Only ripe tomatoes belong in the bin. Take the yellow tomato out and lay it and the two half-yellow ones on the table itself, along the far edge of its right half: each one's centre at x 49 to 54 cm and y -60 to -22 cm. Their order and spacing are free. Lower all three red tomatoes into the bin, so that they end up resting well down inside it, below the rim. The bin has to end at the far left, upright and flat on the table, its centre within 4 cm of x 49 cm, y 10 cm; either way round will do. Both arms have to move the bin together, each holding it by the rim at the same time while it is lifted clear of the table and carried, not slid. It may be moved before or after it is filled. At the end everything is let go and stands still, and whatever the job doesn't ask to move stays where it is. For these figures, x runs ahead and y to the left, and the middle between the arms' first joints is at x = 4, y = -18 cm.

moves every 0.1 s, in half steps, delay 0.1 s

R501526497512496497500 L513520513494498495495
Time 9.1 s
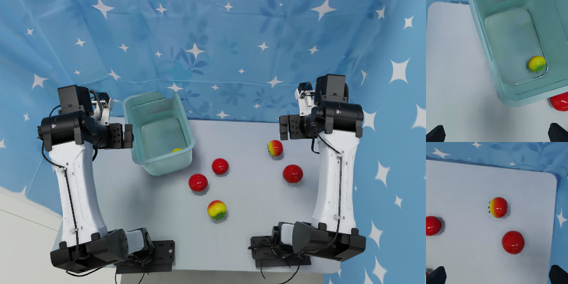C557 R557652358495587548600503505095 L424650353499589545600499503094

R502550492524494493500 L528538527486496490495
R500570493529490493500 L541558540481494486490
R504560509535490491500 L546568546479490483490
R507556529538488491500 L546566546482486484490
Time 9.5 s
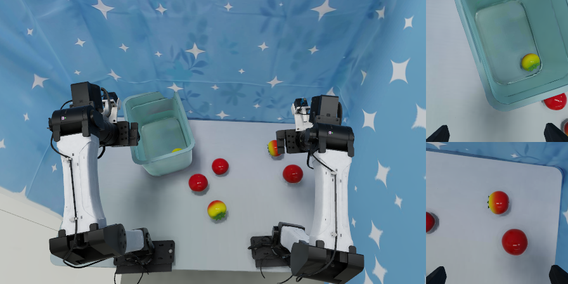C557 R557664354496585552600501507095 L429655357504592538600494502085

R506562534535486491500 L546558546485484481490
R504562534533486492500 L548558545485486481492
R502556535533484492500 L549562547485486481500
R502554535528486495500 L550566546484488480500
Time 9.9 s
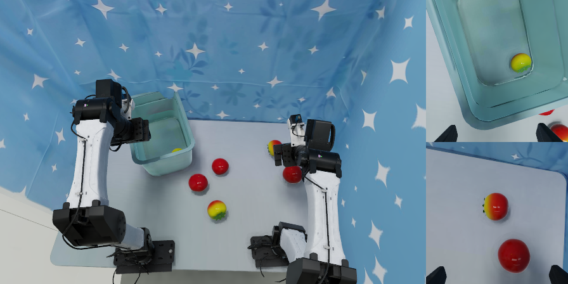C557 R558679355496580560599496511095 L436665363510595529599487508072

R502554535522486497500 L552568544484488477500
R502556535524486496500 L548570542484490477500
R501560533527486496500 L547572541486490476500
R500556532527486496500 L538568535487492477500
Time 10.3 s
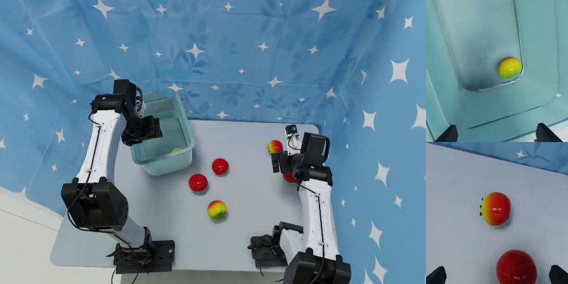C557 R559693358494576565599494515095 L443676370518596520597479514072

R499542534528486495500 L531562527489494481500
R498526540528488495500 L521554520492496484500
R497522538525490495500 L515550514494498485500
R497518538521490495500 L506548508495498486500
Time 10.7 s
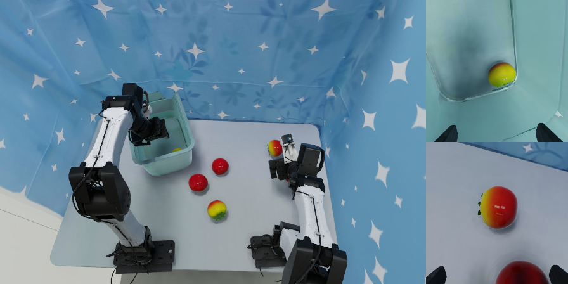C557 R559703359493572569598492518095 L446684374525596516595473518072

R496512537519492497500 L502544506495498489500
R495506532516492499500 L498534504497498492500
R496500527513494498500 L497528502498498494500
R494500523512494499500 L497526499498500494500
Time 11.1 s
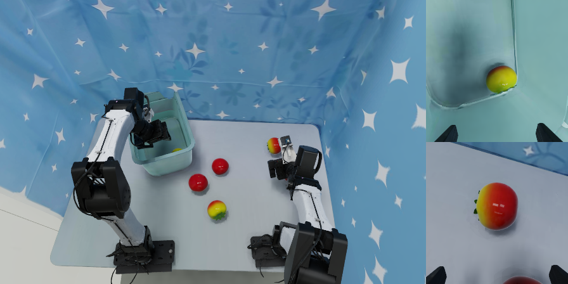C557 R559708364493568573598490519095 L446690375529595514593469519072

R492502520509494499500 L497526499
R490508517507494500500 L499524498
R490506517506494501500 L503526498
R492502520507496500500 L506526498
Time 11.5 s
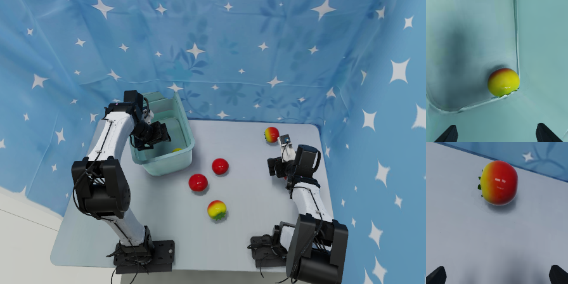C557 R560710366493566575597489520095 L446693375530594515593467519072

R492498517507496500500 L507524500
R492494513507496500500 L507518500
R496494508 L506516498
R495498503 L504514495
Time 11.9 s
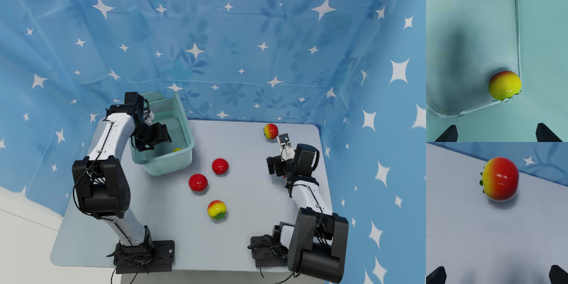C557 R559710368492565576597488520095 L446694376530594516593467519072

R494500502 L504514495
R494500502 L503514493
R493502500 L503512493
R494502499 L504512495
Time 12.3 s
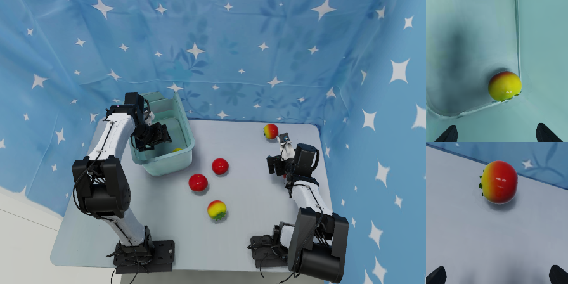C557 R559709369492564577597487520095 L446695376530594515592467519072

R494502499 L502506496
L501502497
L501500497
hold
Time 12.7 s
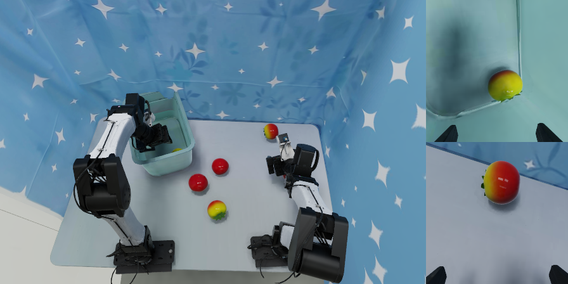C557 R559710369492564577597488521095 L447696375531594514592467519072

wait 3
L510524500
L520546501497498499500
L532568505
L539574512
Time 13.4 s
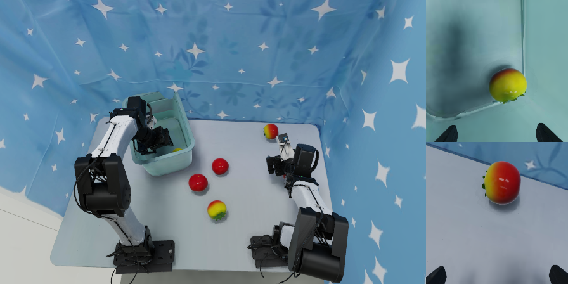C557 R559710369491564577597488521095 L448701374532594512592467520072

L538572520
L534566525508498502500
L529554529510496500500
L526548528509496503500
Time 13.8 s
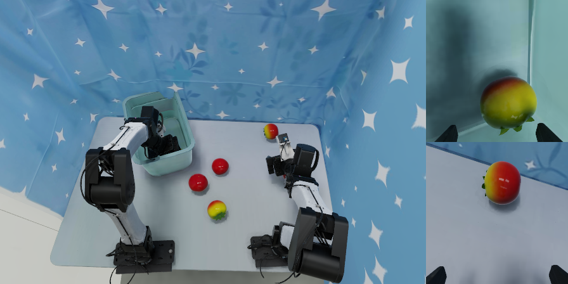C557 R559710369491564577597488521095 L454713373532594509592466520072

L521534527509496503500
L518526526511496502500
L509516520509496503495
L504508517507496503495
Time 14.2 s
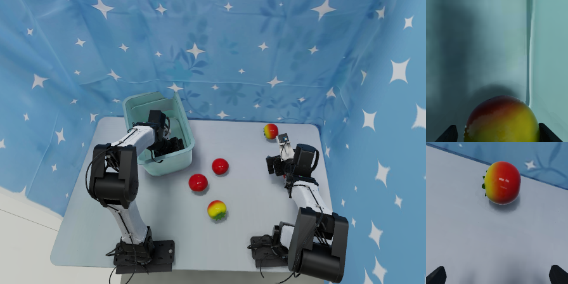C557 R559710369491564577597488521095 L458719375533594512592465519071

L499504513505498504490
L498504511502498503490
L498504508502498503490
L497504507502498503490
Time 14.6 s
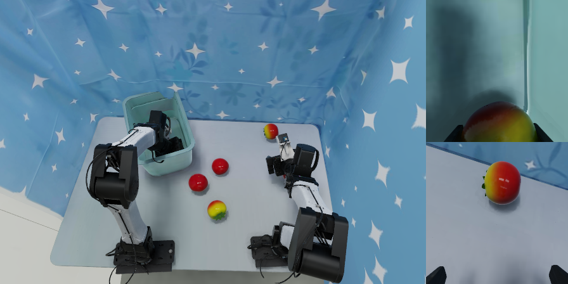C557 R559710369491564577597488521095 L459719376533593513592465519060

L497502507502498503490
L499500506502500503490
L499500503501500502490
L499500503501500502490
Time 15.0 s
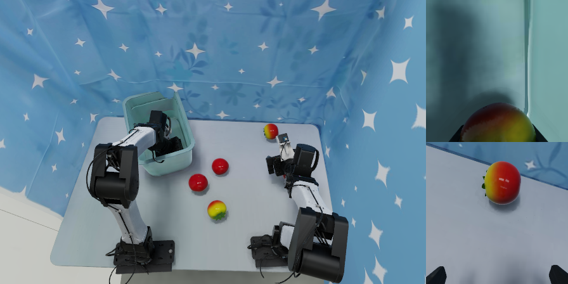C557 R559710369491564577597488521095 L459719376533593514592465520053

L499500503501500502495
L499500503501500502495
R490488490499496498500 L495470503504500502495
R479474480501490497500 L492440506506500501505
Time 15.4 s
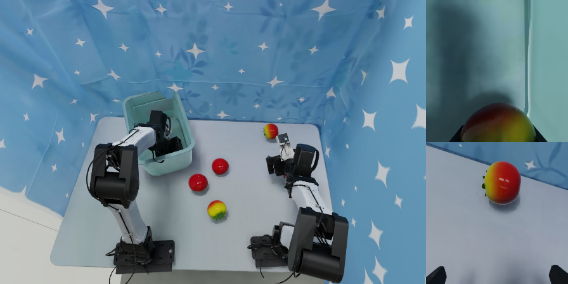C557 R558710369491564577597488521095 L459719376533594514592465520052

R476466475501488497500 L487424506507498500500
R474468472499486496500 L487398506506496498500
R470478467495484496500 L487382506503494498500
R469480465494482495500 L485376503499490498500
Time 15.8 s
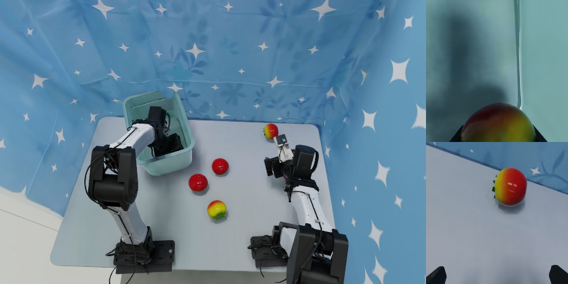C557 R555706365488563577596487526095 L458712378531594515592467520052

R475482474495486496500 L484402494496490498500
R475482474495486496500 L487408487493488497500
R474482472494484495500 L493406486492486498500
R471476469496482493500 L497390495494484499500
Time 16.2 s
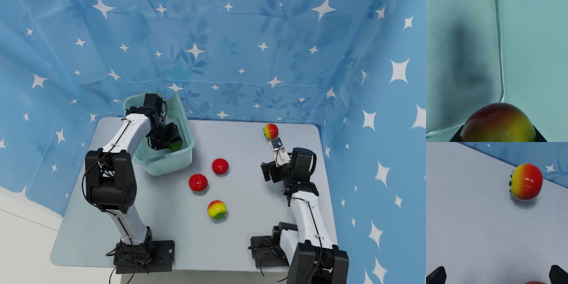C557 R551705360484566573594487532095 L457699380530594516591466523052

R477476477497486495500 L499408496496488498500
R476478472497486495500 L511418495494486499500
R474482469495486496500 L524428493492484498500
R471480464497484495500 L538420503492484498500
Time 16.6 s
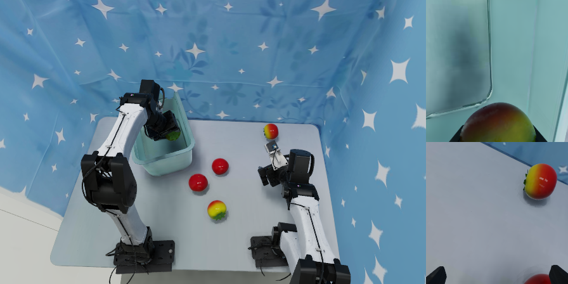C557 R547703356480568570591487539095 L458686383529594519589466529052

R479480473498486497500 L530440501492486498500
R475480466497484495500 L536456502490484500500
R466480458494480495500 L544466504488482501500
R469478465497484495500 L538472503491486501500
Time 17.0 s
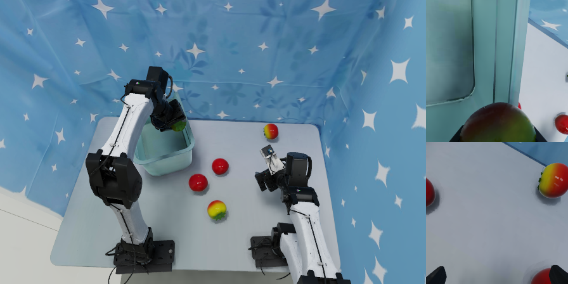C557 R543702351475570567588487546095 L465676387528594521587466534052

R469480458496484493500 L547476509493484500500
R469482451493484493500 L548482511493482500500
R463484443492480491500 L560492524496480501500
R464484440489482491500 L570502525496480501500
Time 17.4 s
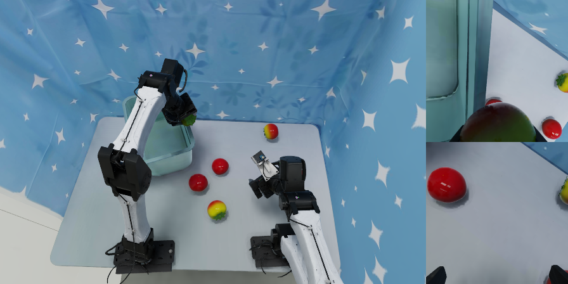C557 R536700344468571563581486557095 L474673391527594521585467540052

R466492439486484490500 L566520523496478501500
R467498438483486490500 L557530524496478501500
R470502438482488488500 L547542526498478501500
R474498440485490488500 L545546535502478499500
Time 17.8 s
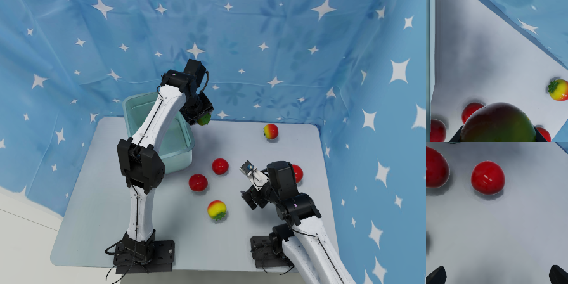C557 R527700334462576552570487570095 L487679394524595520583469547052

R475492445489490488500 L542550537505478497500
R474488448492492488500 L541558535505480497500
R473486450495492489500 L537568533503482498500
R471486454498494489500 L537574533503482498500
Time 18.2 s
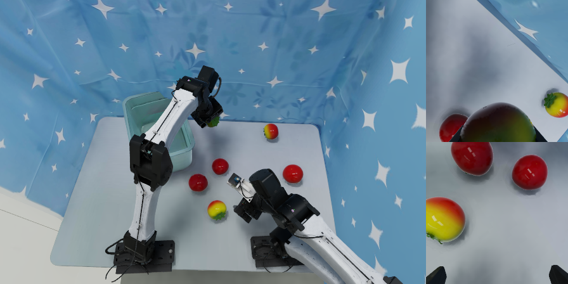C557 R520700325459581541560489580095 L494687397523595522579469553052

R479490466498500489500 L534576532504484499500
R484492477499504491500 L531576532504484499500
R487492487501506494500 L526566531506486498500
R486492490502504496500 L522560529505488497500
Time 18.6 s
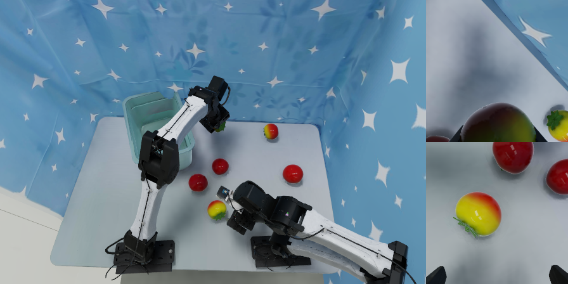C557 R513701315459585532549491587095 L501701401521595523575469559052

R480494492503502498500 L514552524505490497500
R476496497503502498500 L513544523503490498500
R478494503506502501500 L510542518503492498500
R480492509507504503500 L509538513503494501500
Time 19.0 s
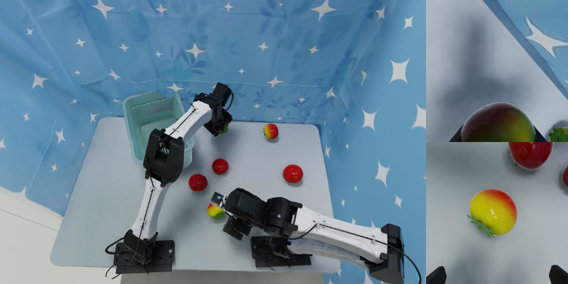C557 R510703311461588529546491588095 L503709404521595525572468562052

R485488513508504504500 L504528509
R487492513508504504500 L503522508
R490496514507504503500 L500520507
R490498514507504503500 L499522506
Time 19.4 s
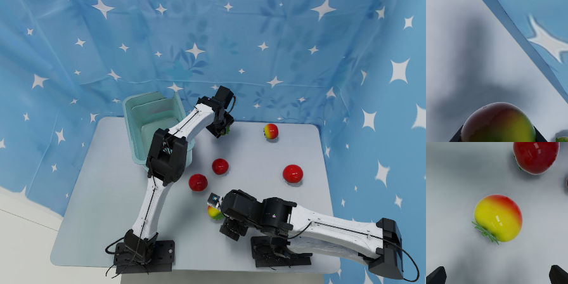C557 R508704311461588529545491589095 L505714406521594527571467563052

R492504513506504501500 L498526504
R493508514506504501500 L498526504500498500500
R494508516507502503500 L498524504
R496504515507502503500 L498520504
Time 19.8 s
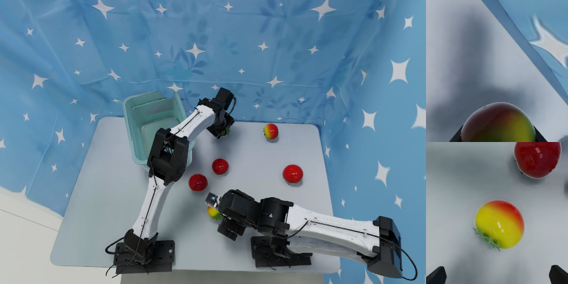C557 R506705311460587529545491589095 L505717407521594527570466563052

R497500514507502503500 L498514504
R498496511506502501500 L497510502
R501498512 L497508499
R502498511 L496508498
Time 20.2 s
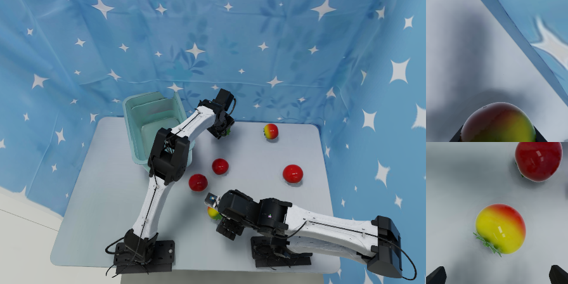C557 R505705312459586530546491589095 L506719407521594528570465563052

R504498509 L496508498
R504498509 L495508496
R504498507 L493506497
R503498505 L496506498
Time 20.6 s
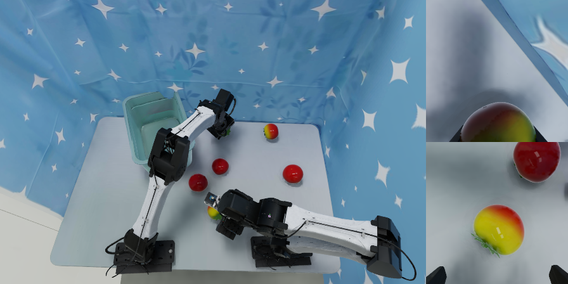C557 R505705312459586531546490588095 L506719407521594528570465563052

hold
hold
hold
hold
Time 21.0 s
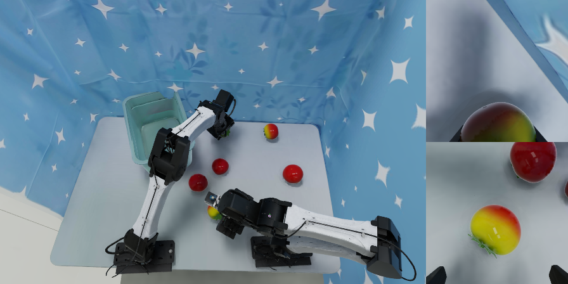C557 R505705313460586532546489588095 L506720407521594528570466563052

hold
L498498501502500499522
L497498499502500499522
L497498499502500499514
L499492503
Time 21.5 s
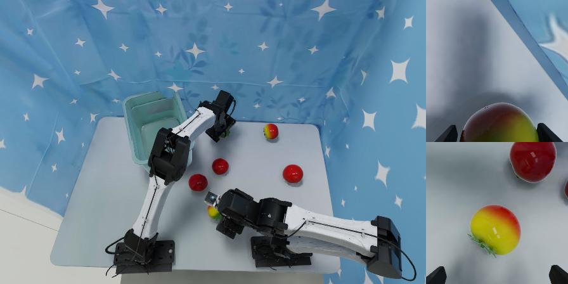C557 R505705313460586532546489588095 L505721406520594527570467563073

L502488506
L503486505
R493518504 L500458500
R485536510 L497428495507500496500
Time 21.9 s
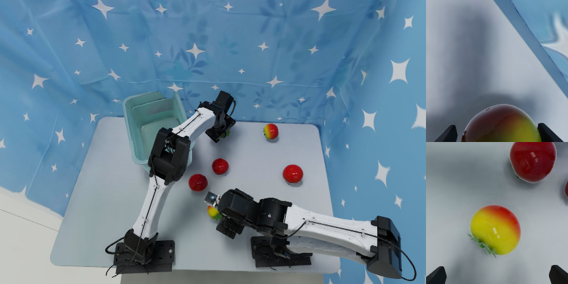C557 R505705313460586532546489588095 L505721406520594527570467563073

R479540512499500498500 L496416493507500496500
R476534514 L494394477506506498500
R470522516502498506500 L495392460501514502500
R471518515501498509500 L492404450495516503500
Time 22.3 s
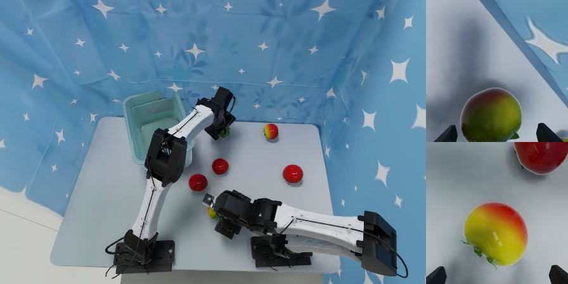C557 R504713314465588531546488588095 L505712405522593529570464562073

R470522513501498509500 L499418435491530508510
R469526514500498507500 L512426422488542511510
R469528514500498507500 L519434407486552512512
R470522513500498507500 L520436402486556515507
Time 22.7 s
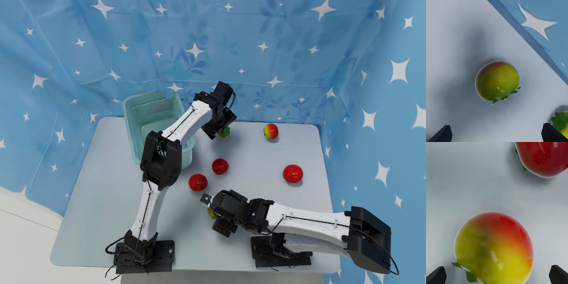C557 R502718317465588532547487588095 L504703398520595523578470555084

R472514512500498510500 L514442399486558515508
R475510510500498510500 L509444402487558516505
R477510509501498509500 L500452401487558516500
R479512505500498507500 L499454402490558517500
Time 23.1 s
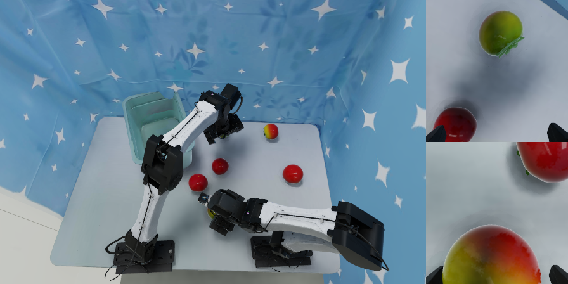C557 R500721318464588532547487587095 L507698385516598512592481533093

R480508506500498507495 L495460404491556516500
R480504506500498507495 L491470405491554518500
R482500505500498507490 L487488417491548518500
R487500502499498506490 L485500428492542520500
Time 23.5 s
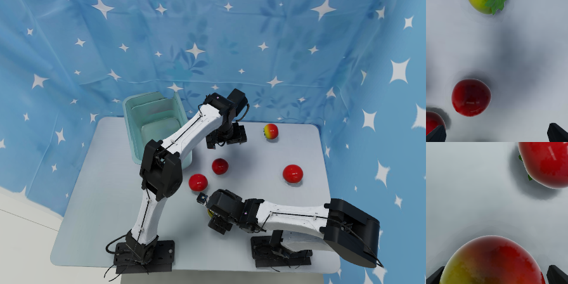C557 R498723319463587533547487587089 L508694372511599505599488508093

R490498500499498506490 L482512442492534517500
R492500498498498504490 L483514454494528516500
R494500499498498504490 L485506467497520509500
R494500499498498504490 L487502477499514506500
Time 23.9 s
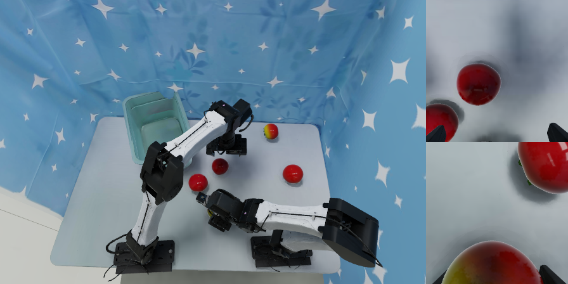C557 R497723320462586533547487587073 L507699365503600500600497493093

R496502498497498502490 L490500482501512504500
R496500498498498501490 L495492489501508502500
R497500499498500501490 L498494489501508502500
R499500498500500500490 L498496489500506500500
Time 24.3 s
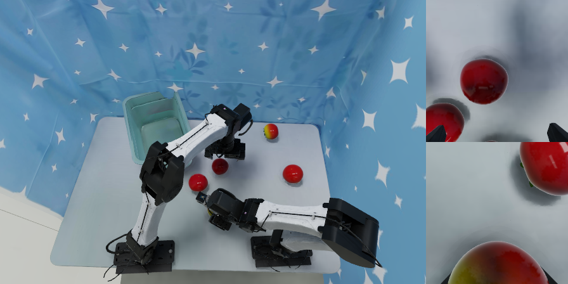C557 R497723320461586532547488588064 L506701363500600498599499489093

R499500498500500500490 L495502489
R499500498500500500490 L496504491
R500500500500500500495 L497500492
R500500500500500500495 L498496494
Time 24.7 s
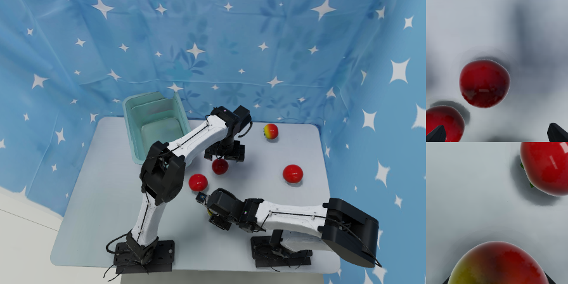C557 R497723320461586532547488588062 L505704362500600498599500488093

R500500500500500500495 L498492494
R500500500500500500505 L498488494
L497486492
L497486492
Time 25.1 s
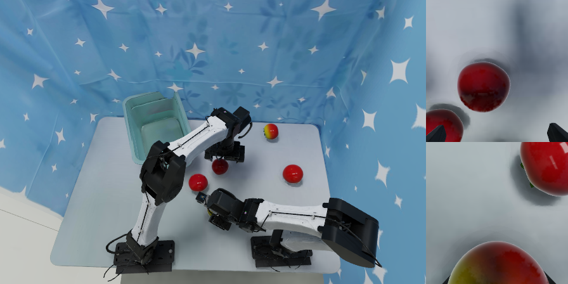C557 R497723320461586532547488588062 L506705363500600498599500488093

L496486491
L496484491
L497486492
L498490494
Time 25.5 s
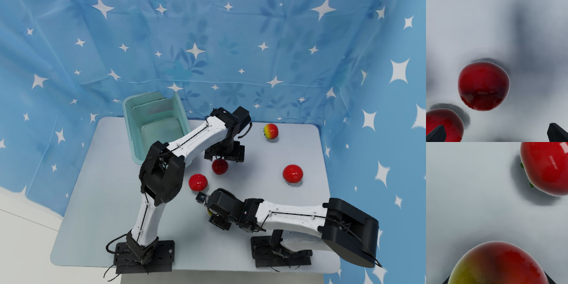C557 R497723320461586532547488588062 L505704363501600499599499487093

L499496496
L499502496
L499502496
L498502497
hold
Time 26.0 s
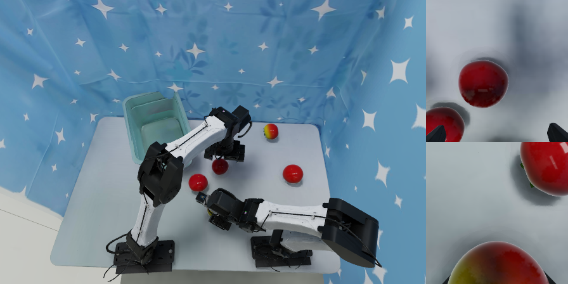C557 R497723320461586532546488588062 L506703362501600499599499487093

hold
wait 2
L496522505498500501500
L491542511
L487564516497500502500
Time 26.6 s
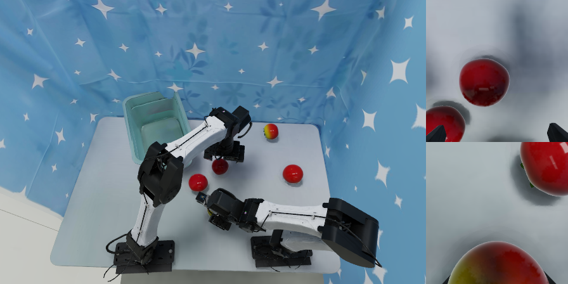C557 R497723320461586532546488588062 L505704362500600498599500486093

L487574521
L491576526
L490580524
L493576522
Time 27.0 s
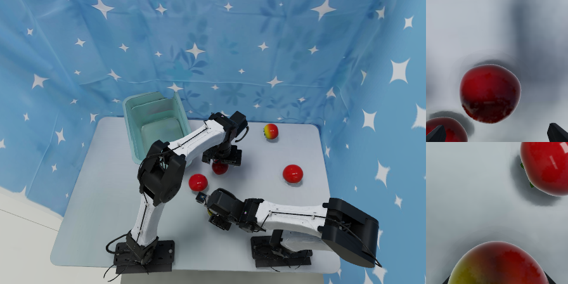C557 R497723320461586532546488588062 L503710362499600497599500485093

L495568521
L497558521503498498500
L496552519
L497540517503498498495
